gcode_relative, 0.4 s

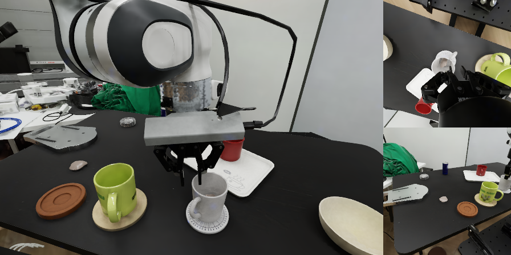R 343 -204 118, 1 -8 -100, -25 97 -8, 34. Camera 33 -261 392, 89 17 -43, 20 -98 3

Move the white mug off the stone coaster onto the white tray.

G91 G1 X0.1 Y-0.3 Z-12.9 A0.0 B0.0 C0.0 S33.4
